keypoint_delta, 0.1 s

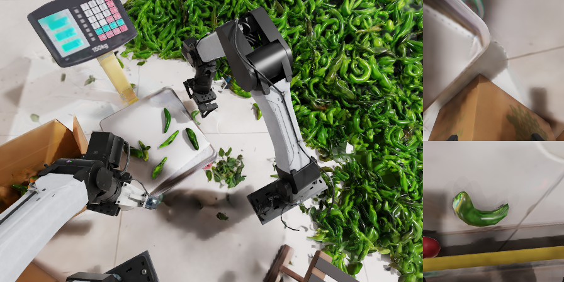R -53 719 430, -20 97 -16, 47 -5 -88, 94. L -255 620 95, -18 98 3, -24 -2 -97, 52. Camera 830, -1 93 38, 100 1 0

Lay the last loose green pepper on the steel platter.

R503514511491496508498504502 L500500500499500496501500504
